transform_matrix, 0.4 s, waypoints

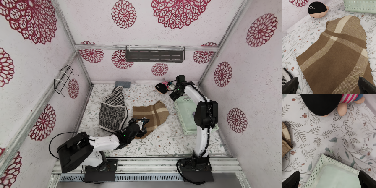R 509 -255 125, 42 -3 -91, 55 -79 28, 92. L 250 54 111, 77 -43 -47, -61 -72 -34, 92. Camera -131 63 902, 64 -1 -77, 0 -100 2
right matrix: 0.723 0.546 0.424 0.509 0.614 -0.789 -0.032 -0.255 0.317 0.284 -0.905 0.125; gripper: 0.092
left matrix: 0.192 -0.610 0.769 0.250 -0.550 -0.716 -0.430 0.054 0.813 -0.340 -0.473 0.111; gripper: 0.092

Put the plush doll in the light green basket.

right matrix: 0.457 0.632 0.626 0.598 0.794 -0.607 0.034 -0.165 0.402 0.482 -0.779 0.115; gripper: 0.093
left matrix: 0.192 -0.609 0.769 0.250 -0.550 -0.716 -0.430 0.054 0.813 -0.340 -0.472 0.111; gripper: 0.093
